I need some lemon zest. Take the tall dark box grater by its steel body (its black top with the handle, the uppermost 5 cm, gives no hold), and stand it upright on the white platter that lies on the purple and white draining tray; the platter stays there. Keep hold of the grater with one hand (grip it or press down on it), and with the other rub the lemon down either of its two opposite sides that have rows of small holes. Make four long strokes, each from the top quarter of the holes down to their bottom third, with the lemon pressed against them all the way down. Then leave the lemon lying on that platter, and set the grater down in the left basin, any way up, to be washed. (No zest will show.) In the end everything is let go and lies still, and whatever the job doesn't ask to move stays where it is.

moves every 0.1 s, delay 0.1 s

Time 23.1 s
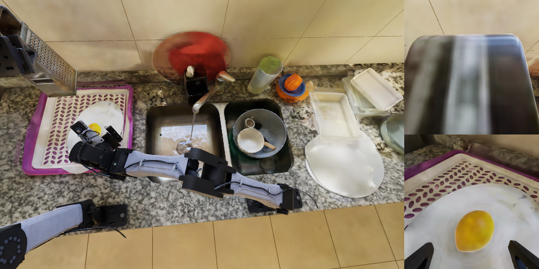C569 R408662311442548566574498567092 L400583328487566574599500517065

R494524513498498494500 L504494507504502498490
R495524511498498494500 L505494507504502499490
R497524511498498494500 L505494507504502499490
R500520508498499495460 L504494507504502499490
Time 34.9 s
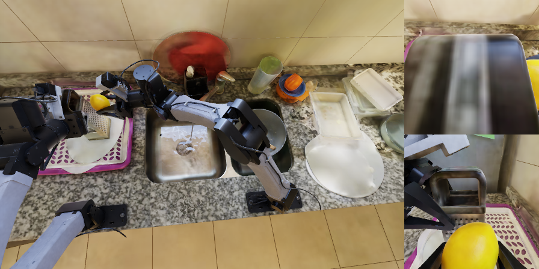C569 R420631324402512486486504599055 L406633315492571570599498514065

R488524493494501492500 L526536475483510490500
R495527497494502491500 L524535476483509490500
R498532497494502490500 L525535476483510490500
R499537496494502490500 L525535476483510490500
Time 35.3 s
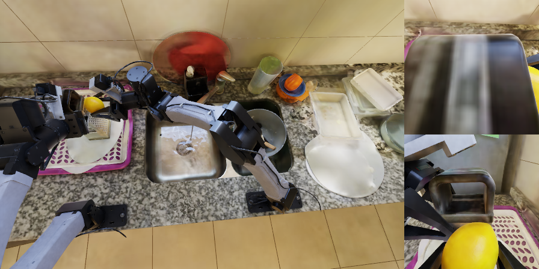C569 R417632322402512484484505599055 L406633315492571570599498514065

R499543495494502489500 L526535476483510489500
R499549494493502488500 L526535476484510489500
R500556493493502487500 L526535476484510489500
R501563491493502486500 L527535476483510488500
R501570490493502484500 L528536475483510488500
R502576488493502483500 L529536475483510488500
R502575486494502483500 L529535476483511488500
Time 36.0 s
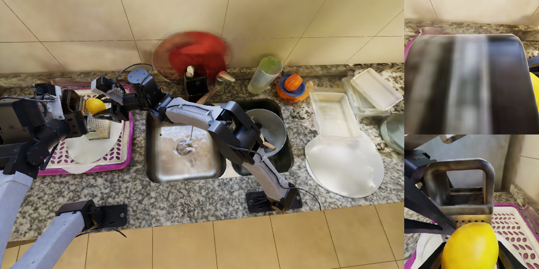C569 R417636323402514484485506599055 L406633315492571570599497515065

R503575484494501482500 L530535476483511487500
R503572483495501482500 L531535476484511487500
R503570481495500481500 L532534476484511486500
R504571480495500478500 L533535476484511485500
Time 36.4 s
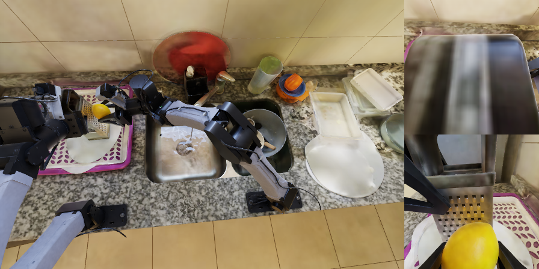C569 R417644323403518485486507599055 L406633315491571570599498515065

R505573478495500476500 L534536476483511485500
R505572477495500475500 L535536475483511484500
R505566478496500476500 L535535475483511483500
R507546484498500482500 L526536474483508487500
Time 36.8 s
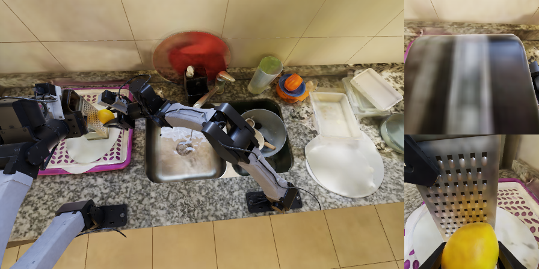C569 R418654322405529487489508599055 L406633315491571570599498515065

R509526491499500489500 L517538474482504491500
R513503496500500498500 L513538474482503492500
R518487500500500505500 L510538473482502494500
R520475502500500509500 L508537473482501495500
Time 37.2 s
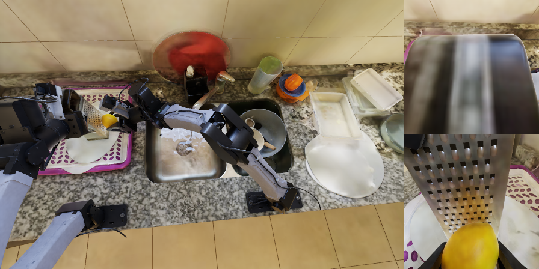C569 R419660320407535487489510599055 L406633315491571570599499514065

R517449507501500514500 L508538473482501495500
R513424513502500517500 L508538473481501495500
R510429512503501515500 L508538473482501495500
R509440507503500512500 L508538473482501495500
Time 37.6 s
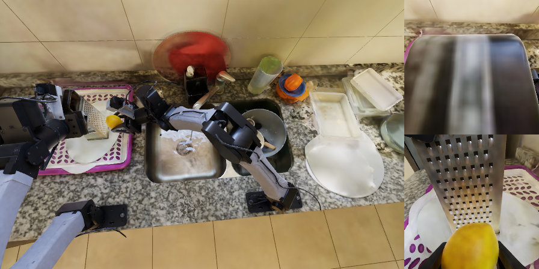C569 R422657321405528486488512599055 L406633315491571570599499514065

R505446504502500509500 L508537473482501495500
R503450503500500506500 L508538473482501495500
R501447504500500506500 L508538473482501495500
R501447504501501506500 L508538473482501495500
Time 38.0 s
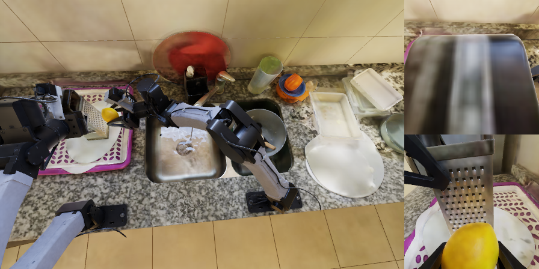C569 R422648322403521485487511599055 L406633315491571570599499514065

R497455503501501504500 L512538474482503493500
R495464501 L516538474482504492500
R496470502 L516537474482504492500
R496480498 L519537474482506491500
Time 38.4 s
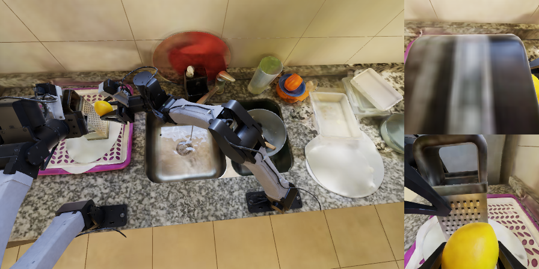C569 R419639324402516486487508599055 L406633315491571570599499514065

R495492494498500498500 L522536474483507490500
R494496493498500497500 L524536474483508490500
R494497494498501497500 L526536474483509489500
R494503496498501496500 L528536474483510488500
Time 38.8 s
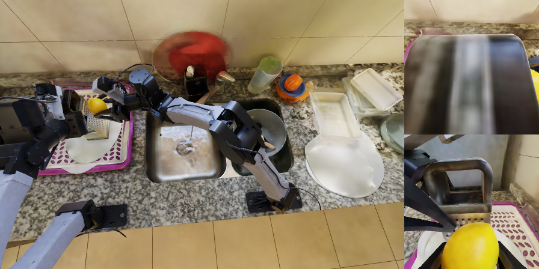C569 R417634322402513484485507599055 L406633315491571570599499514065

R495508497497501495500 L531536474483511487500
R495510499497502495500 L531536474483511487500
R495510499497502495500 L531536474483511487500
R496510499498502496500 L531536474483512487500
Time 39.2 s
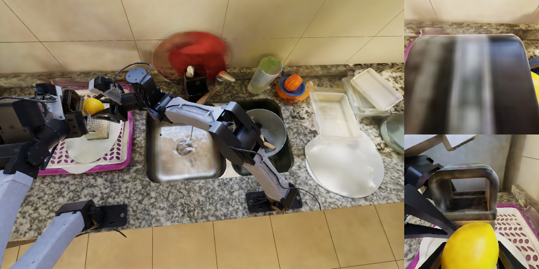C569 R416633322402514483484507598055 L406633315491571570599498514065

R496510499498502496500 L531536474483512487500
R496510498498502496500 L532536474483512488500
R496510499498502496500 L532536474483512487500
R497510499498502496500 L531536474483512488500
R497510499498502496500 L531536474483512488500
R497510498498502496500 L532536474483512488500
R498516500497503495500 L529535475483511489500
R500521501496503493500 L526534476483510490500
R501526500496503492500 L527534476483510489500
R501531499496503492500 L527534476484510489500
R501537498496503491500 L527534476484510489500
R502544496495502490500 L528534476484510489500
R502550495495502489500 L528534476484510488500
R503557494495502488500 L529534476484510488500
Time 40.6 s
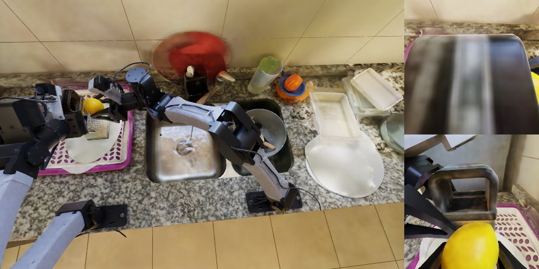C569 R416633322402514483484507598055 L406633315491571570599498514065

R503565493495502486500 L529534476484510487500
R504571491495502485500 L530534476484510487500
R504570489495502485500 L530534476484510486500
R504566488496502485500 L531534475484510486500
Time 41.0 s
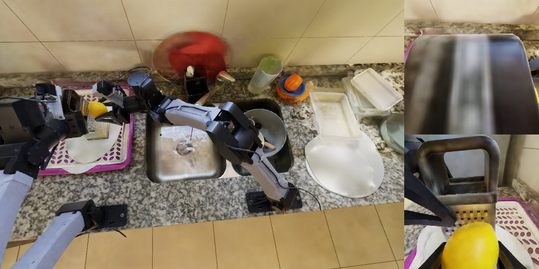C569 R417640322403517484485509598055 L406633315491571570599498514065

R504561487497501484500 L532534475484510485500
R503556486498501484500 L532534475483510485500
R504552486498501485500 L532533475483510485500
R504554485497501483500 L533533475483510484500
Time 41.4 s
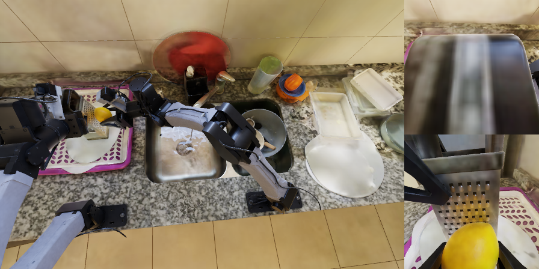C569 R417647322404521485486508599055 L406633315491571570599499514065

R504556484496501482500 L533533475484510484500
R505557483496501481500 L533533475484510484500
R504553483496500482500 L534533475484510484500
R504548483497500483500 L535533475483511483500
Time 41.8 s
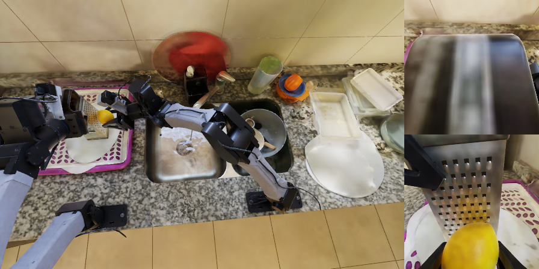C569 R418653322405527486488508599055 L406633315491571570599499514065

R503544482497499484500 L536533475483511482500
R502542482498499485500 L538533475483511482500
R501539482498498486500 L538533475483511482500
R501535482498498487500 L538533475483511482500
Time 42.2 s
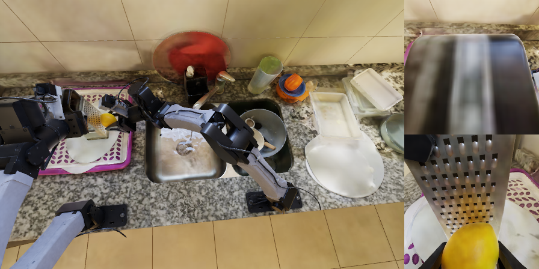C569 R418657321407533487489509599055 L406633315491571570599499514065

R501532482497499488500 L538533475483511482500
R501532482497499489500 L538533475483511482500
R501531482497499490500 L538533475483511482500
R500531482497499490500 L538533475483511482500
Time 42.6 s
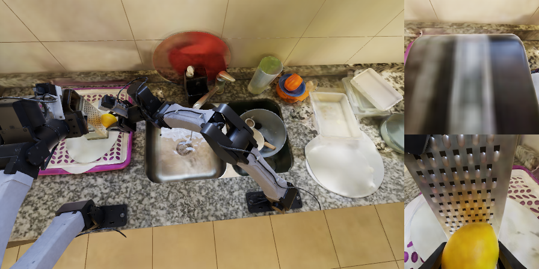C569 R418658321407535487489509599055 L406633315491571570599498514065

R500530482497498490500 L538533475483511482500
R501530482497498490500 L538533475483511482500
R500530482497498490500 L538533475483511482500
R500530482497498491500 L538533475483511482500
R500530482497499491500 L538533475483511482500
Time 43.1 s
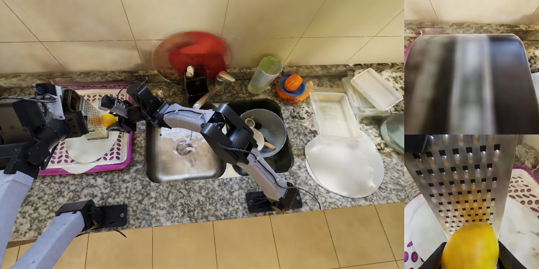C569 R418658321408536487489509599055 L406633315491571570599498514065

R506523488498499493500 L527535474483508487500
R512517494498500494500 L516537473482504491500
R515507496499500498500 L514537473482503492500
R518496498499500503500 L513537472482503493500
R517476503501500509500 L511537472482502494500
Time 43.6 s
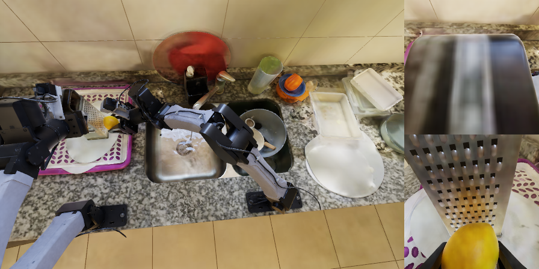C569 R420663320409538486489511599055 L406633315491571570599498514065

R515455508503500514500 L508537472481501495500
R515439510502500515500 L508537472481501495500
R514426512502501516500 L508537472481501495500
R511429510502501515500 L508537472481501495500
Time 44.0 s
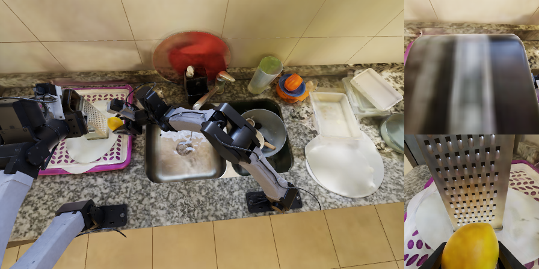C569 R423660320406531485488512599055 L406633315491571570599498514065

R505429507502500513500 L508537472481501495500
R501434505501500510500 L509537472481501495500
R501445505500500507500 L509537472481501495500
R496451504501501506500 L512537472482503494500
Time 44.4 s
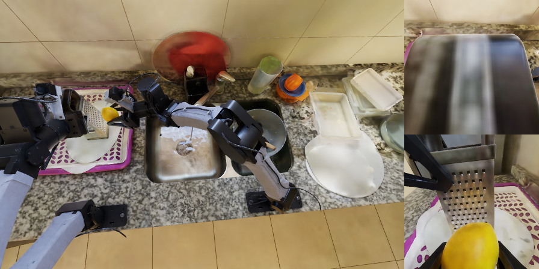C569 R422647323403521485487510599055 L406633315491571570599498514065

R493460502501501504500 L516537473482505492500
R488470497500500502500 L522536473482507491500
R485482493 L528536473482510489500
R489500491497500496500 L527535474483510489500
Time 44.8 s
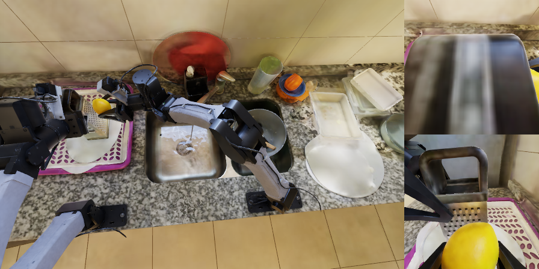C569 R419636324402514486486507599055 L406633315491571570599498514065

R495519493495501492500 L526534475483510489500
R501532499494502490500 L526534475483509489500
R503538501494503489500 L526534475483509489500
R503544500494503488500 L526534475483509489500
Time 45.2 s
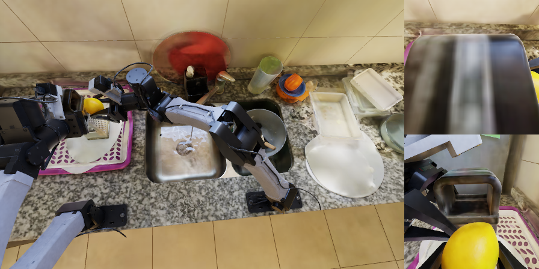C569 R416632321402512484484505599055 L406633315492571570599498513065

R503551499493503487500 L527534475483509489500
R504558498493503485500 L527534475483509488500
R505565496493502484500 L527534475483509488500
R505569494493502484500 L528534475483509487500
R506572491493502483500 L529534475483510487500
R506573490494502483500 L530534475483510486500
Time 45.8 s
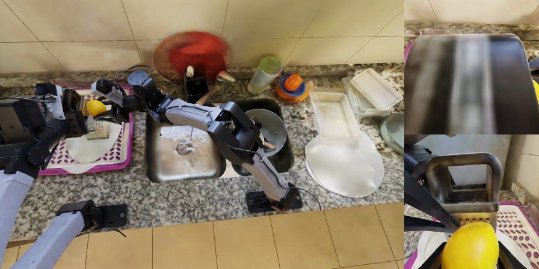C569 R417638322402515484485507599055 L406633315491571570599498514065

R506569489495502483500 L530534475483510486500
R506562488496502483500 L531533474483509486500
R506560487497501482500 L531533474483509485500
R507561485497501480500 L532533474483509485500
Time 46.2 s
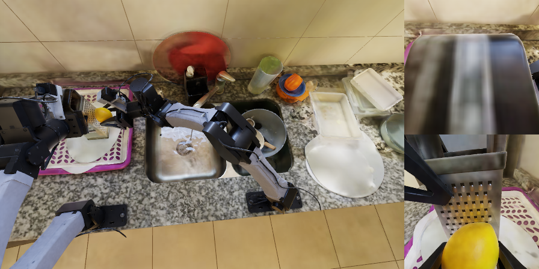C569 R417648321403521484486509599055 L406633315492570570599498513065

R508564484497501478500 L532533474483509484500
R508561483497500478500 L533533474483509484500
R508558483498500478500 L533533474483510484500
R510538490499500484500 L524535473482507488500
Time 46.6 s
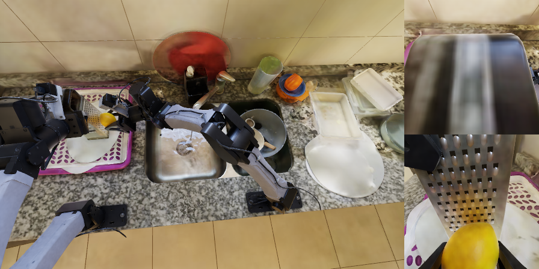C569 R419657320406532486488510599055 L406633315492570570599498514065

R511516498501501491500 L516537472481503491500
R512497502501501499500 L513537472481502492500
R515484506502501504500 L511537472481502493500
R517474508502501508500 L509537472481501494500
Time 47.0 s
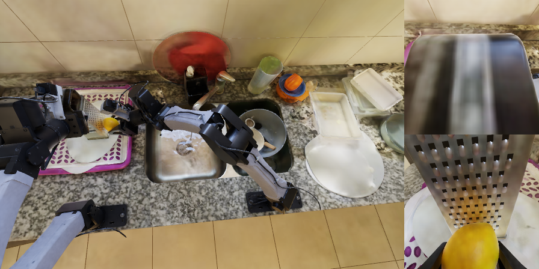C569 R420662319408537485488511599055 L406633315492570570599498513065

R517458509503501513500 L507537471481500495500
R516438513502501516500 L507537471481500495500
R514426514502501517500 L507537471481500495500
R510429510502500515500 L507537471481500495500
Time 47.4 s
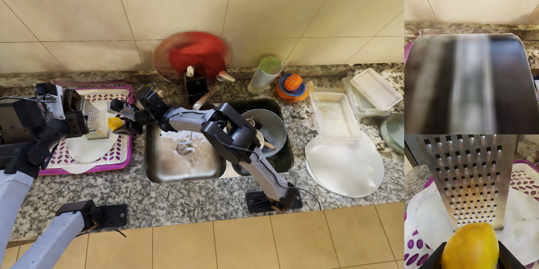C569 R423660320406531485489512599055 L406633315492570570599498513065

R505429507502500512500 L507537471481500495500
R501433504501500510500 L507537471481500495500
R501443504500500507500 L507537471481500495500
R496450504501501506500 L511537472481502494500
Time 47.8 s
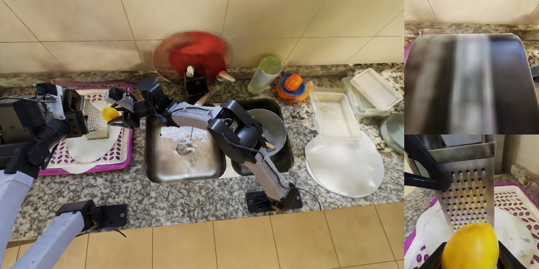C569 R422647323403521485487511599055 L406633315492570570599498513065

R492458502501501504500 L515537472481504493500
R488468497 L520536472482506491500
R485481492500500500500 L526536473482509489500
R489500491497500496500 L526535473482509489500
